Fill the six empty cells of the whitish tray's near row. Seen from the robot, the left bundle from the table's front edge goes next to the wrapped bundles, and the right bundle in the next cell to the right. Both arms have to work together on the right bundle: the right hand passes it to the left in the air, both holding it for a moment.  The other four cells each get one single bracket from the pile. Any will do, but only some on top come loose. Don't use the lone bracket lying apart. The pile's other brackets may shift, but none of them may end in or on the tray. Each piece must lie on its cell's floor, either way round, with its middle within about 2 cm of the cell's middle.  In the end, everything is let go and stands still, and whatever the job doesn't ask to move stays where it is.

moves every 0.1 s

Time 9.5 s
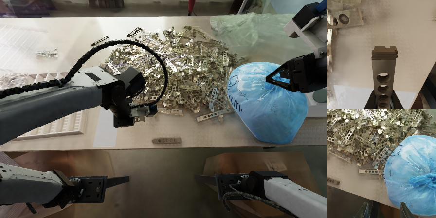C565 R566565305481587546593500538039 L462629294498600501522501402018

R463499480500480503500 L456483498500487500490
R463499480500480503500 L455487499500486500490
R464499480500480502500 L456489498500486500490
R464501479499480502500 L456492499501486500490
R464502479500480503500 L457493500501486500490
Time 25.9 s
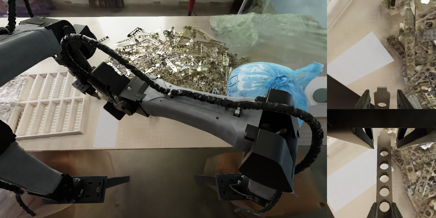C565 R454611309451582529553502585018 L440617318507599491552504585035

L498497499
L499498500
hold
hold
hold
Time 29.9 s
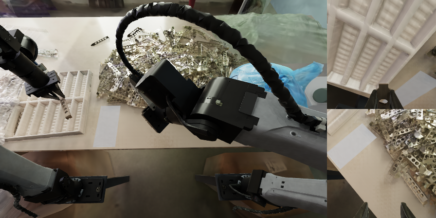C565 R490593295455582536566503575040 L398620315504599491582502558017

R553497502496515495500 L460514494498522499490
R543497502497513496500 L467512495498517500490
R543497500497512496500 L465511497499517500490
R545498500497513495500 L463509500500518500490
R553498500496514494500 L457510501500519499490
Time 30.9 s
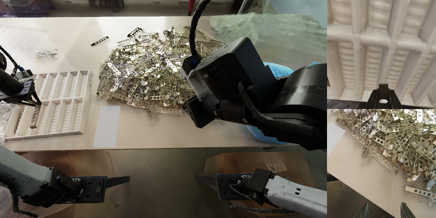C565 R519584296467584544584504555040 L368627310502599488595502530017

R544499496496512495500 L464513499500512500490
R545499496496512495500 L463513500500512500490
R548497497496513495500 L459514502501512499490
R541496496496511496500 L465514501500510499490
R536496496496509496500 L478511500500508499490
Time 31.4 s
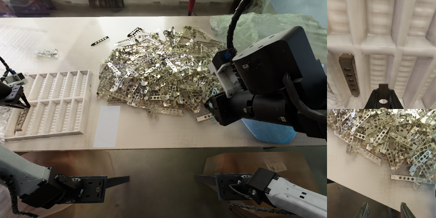C565 R534581296475585546591503542040 L354631309500599487598502520017

R530496496496508496500 L491507501500506499490
R528495497497507497500 L497504503500505499490
R524495496498505498500 L498503504500503499490
R521495496498504498500 L498503504
R516496496498503498500 L498504504
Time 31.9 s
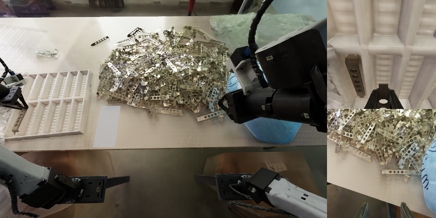C565 R543579296481587546594502534040 L352631309499599487598503517018

R514497496498502499500 L499504502
R513498496498502499500 L501504501
R514497496498503499500 L501502500
R513497496498502499500
R510497497
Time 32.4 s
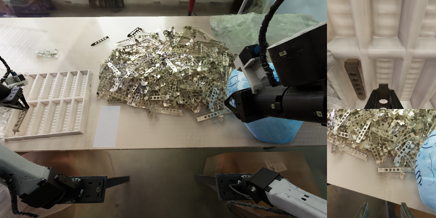C565 R546578296483587547595502531040 L352632309500599486599502516018

R507498497
R504499497
R504500497
R504500497
R503499498
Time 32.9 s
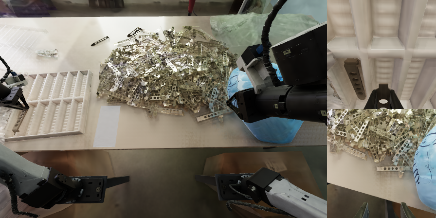C565 R548578295484587546595501531040 L352632309500599486599502516018

R502499499
hold
hold
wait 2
L500507501
L501513501
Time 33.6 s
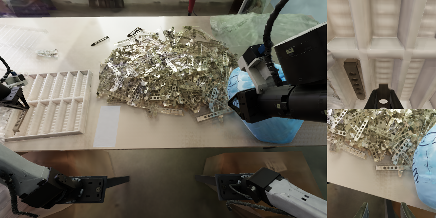C565 R548578295484588545595502531040 L352632309500599487599502516018

L501518501
L502521500
L502521500
L502519501
L502517501500501500490
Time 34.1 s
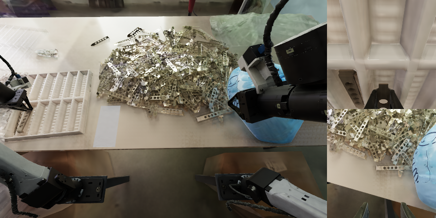C565 R548578295484588545595502531040 L352637309500599487599502516018

L502517501
L502517500
L502515500
L503512499
L502509499
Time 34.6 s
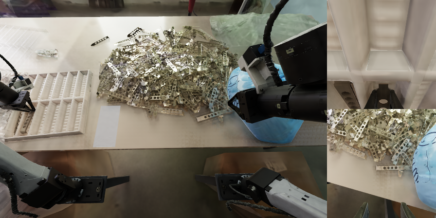C565 R548578295484588545595502531040 L352640309500599487599502516018

L503508499
L503507499
L503507499
L503506499
L502505499
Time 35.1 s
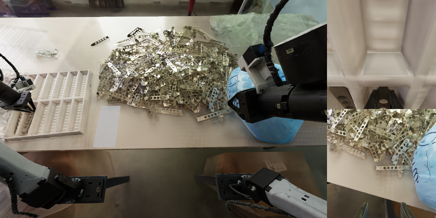C565 R548578295484588546595502531040 L353641309500599487599502515018

L501502499
hold
hold
hold
L499500500500500500514
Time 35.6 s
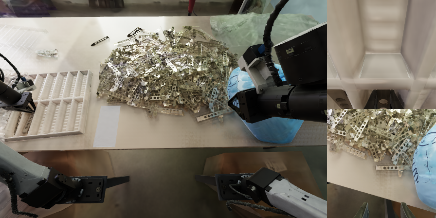C565 R548578295484588546595502531040 L353642309500599487599502515018

L500500500500500500505
hold
hold
hold
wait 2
L500480500
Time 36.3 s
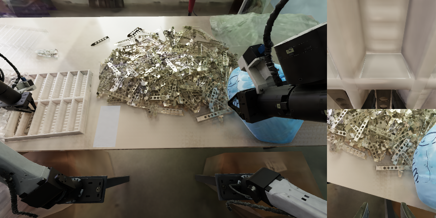C565 R548578295484588546595502531040 L353642309500599487599502515022

L500460500
L516445504501497500500
L532438508502495501500
L547450506502490500500
L551460508503485500500
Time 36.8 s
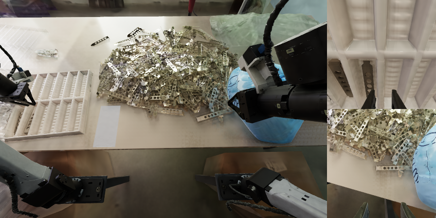C565 R548578295484587546595502531040 L362628312501599487598502517022

L548473506503480500500
L546484504502477500500
L545489505502476500500
L543489507503476501500
L541487510505476502500
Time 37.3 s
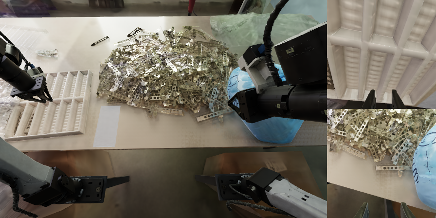C565 R548578295484587546595502531040 L380626314505599485594501535022

L540487512506475503500
L539487512507476503500
L540488513507475503500
L540488513507475502500
L538488513506475502500
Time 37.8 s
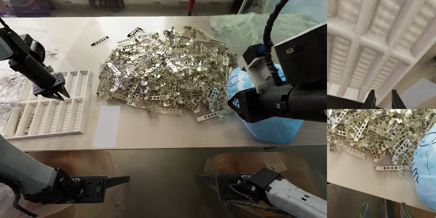C565 R548578295484588546595502531040 L400625318506599489582502558022

L539489513506475502500
L539489512506475502500
L539489511506475501500
L539489512506475501500
L539489512506475501500
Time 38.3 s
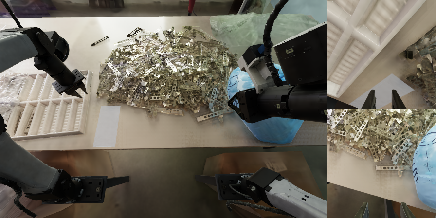C565 R548578295484588546595502531040 L418626323506600493566501575022

L540490512506476501500
L527490509505481501500
L526492509505482501500
L529495510505482501500
L533497511505482501500
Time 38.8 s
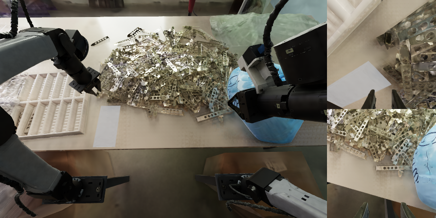C565 R548578295484588546595502531040 L431626325507600496552499585022

L529497510505485501500
L523500510504487501500
L517502510503488501500
L515503510502489502500
L514503510502491502500
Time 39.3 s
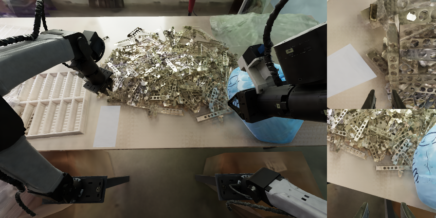C565 R548578295484588546595502531040 L443628327508600498541498591022

L512500511503492502500
L508497511504493502500
L505496511504494502500
L505497511504495502500
L505498511503495502500
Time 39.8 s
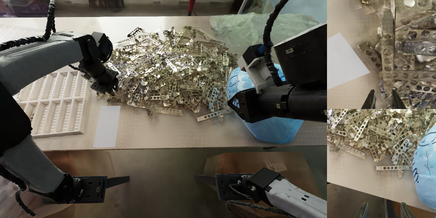C565 R548578295484588546595502531040 L448629328508600499537498593022

L506498510503495502500
L503497510503496502500
L500496508503497502500
L498495508504497502500
L497495508503497502500
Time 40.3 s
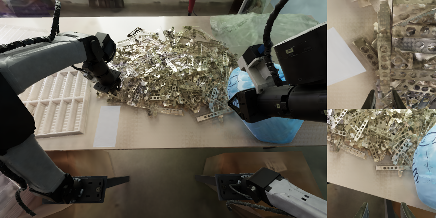C565 R548578295484588546595502531040 L450630329508600499535498594022

L497495508503498503500
L497495507503498503500
L497496506503499502500
L498498503
L499498502
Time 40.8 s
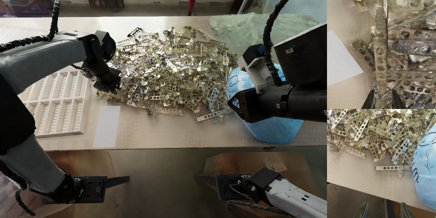C565 R548578295484588546595502531040 L449629330506600502534496594022

L499498501
hold
hold
hold
hold
L502507498500499500516
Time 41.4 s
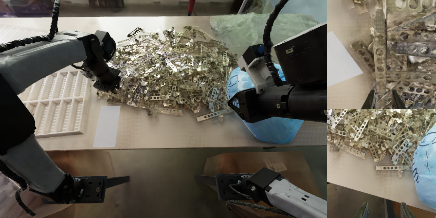C565 R548578295484588546595502531040 L449629331506600502534496594022

L503514497500499500516
L503519495499498500509
L502517494
L501516496
L501516497
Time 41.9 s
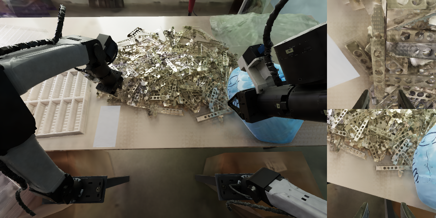C565 R548578295484588546595502531040 L450632331506600504532494594037

L500519495
L500519495
L500520495
L500521495
L500520494497500501500
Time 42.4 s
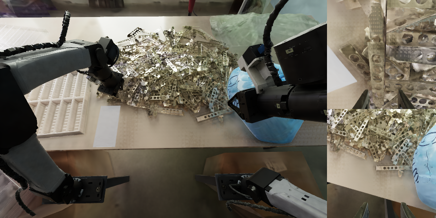C565 R548578295484588546595502531040 L450635331507600505532493595037

L500516494497500501500
L499513494497500501500
L499511494497500501500
L499511493497500501500
L499511493496500501500
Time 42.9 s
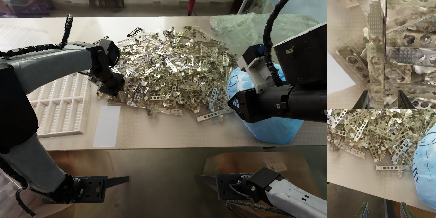C565 R548578295484588546595502531040 L451637331507600505532493595037

L499510493496500501500
L499507496
L499502497
hold
hold
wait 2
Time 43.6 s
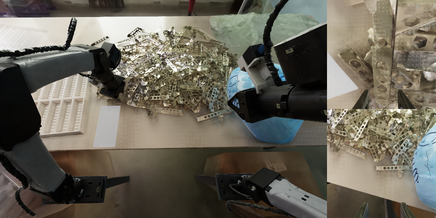C565 R548578295484588546595502531040 L450639330506600502532496595037

hold
hold
hold
L500499500501500500470
L500499500501500500470
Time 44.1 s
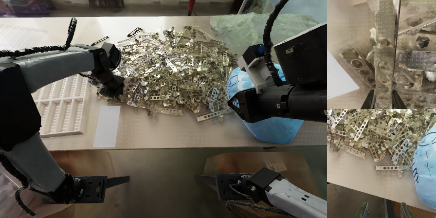C565 R548578295484588546595502531040 L450639330506600502532497595020

L500499501501500500485
L500499501501500499492
L500499501501500499492
L500499501501500499492
hold
hold
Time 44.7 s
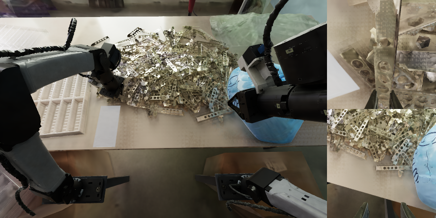C565 R548578295484588546595502531040 L450639330506600502532496595017

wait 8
L500482500
L499465499
L486460495500503501490
L474458493501506500490
L462465488501508501490
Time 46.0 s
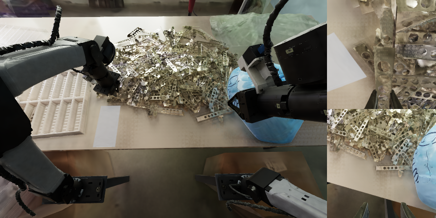C565 R548578295484588546595502531040 L446630329507600503534495594017

L469478489499507501490
L469486486498511502490
L468490483497515502490
L462489481497517501490
L456488481498520501490
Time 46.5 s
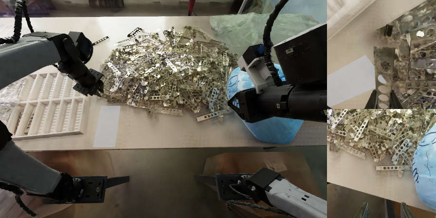C565 R548578295484588546595502531040 L432625324506600501544496590017

L455490482499523501490
L467494484498522501490
L468496484498524502490
L466497484498526502490
L472497486499522501490
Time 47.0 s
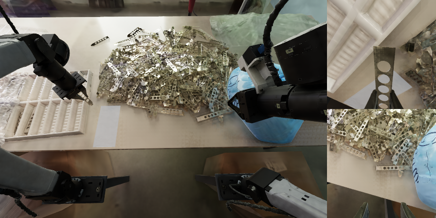C565 R548578295484588546595502531040 L417625318506600498564498577017

L467497486499522501490
L465497486499525502490
L473497488499521502490
L468497487499522502490
L465497485499524502490
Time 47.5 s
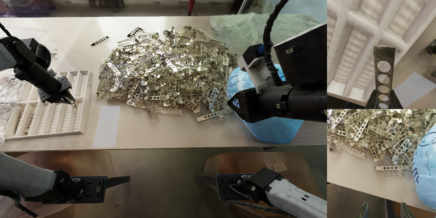C565 R548578295484588546595502531040 L405625314505600496580498560017

L469497487499521502490
L464499485499521503490
L463501485499522503490
L463502485499522503490
L459504485499520503490
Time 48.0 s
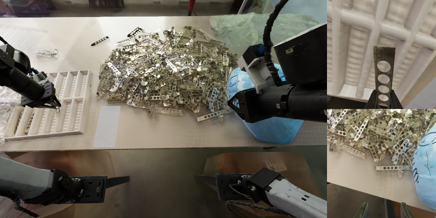C565 R548578295484588546595502531040 L391626308504600495591499542017

L458506486499520502490
L459508487499520502490
L468509490498516502490
L473511493498514501490
L476510495498512501490
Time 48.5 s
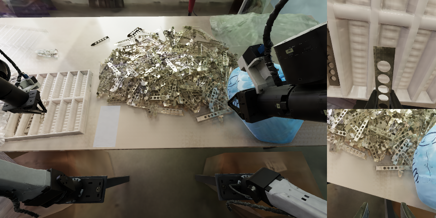C565 R548578295484588546595502531040 L377628302501600494596500526017

L477510496499510501490
L478508497499508501490
L480506498499506501490
L484506499499505501490
L484504501499505501490
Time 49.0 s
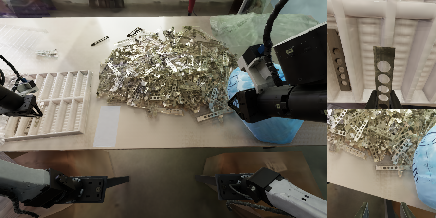C565 R548578295484588546595502531040 L372631300501600493598500519017

L484503502500504502490
L484503502500504502490
L484503501500504502490
L487503502500503501490
L490502503
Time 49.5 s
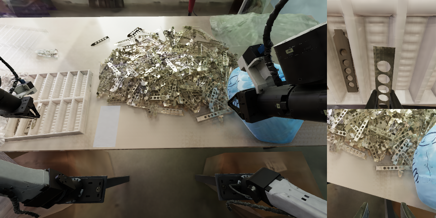C565 R548578295484588546595502531040 L369632299501600493599501516017

L492501504
L493500505
L492500504
L492500505
L494500503
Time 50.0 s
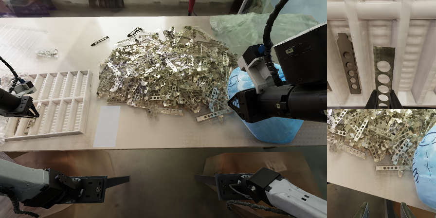C565 R548578295484588546595502531040 L367632300500600493599501515017

L497500501
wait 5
L500509499
L500515499
L500520499501499500490
L502522497
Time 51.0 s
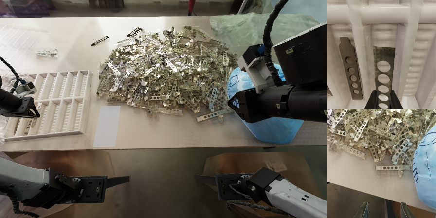C565 R548578295484588546595502531040 L366635300499600493599502515017

L502519497
L501516499
L501515500
L502515499
L503515498
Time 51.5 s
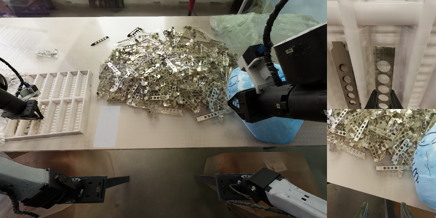C565 R548578295484588545595502531040 L366639300499600494599502515017

L503514498
L503511498
L503508498
L504506498
L504506497
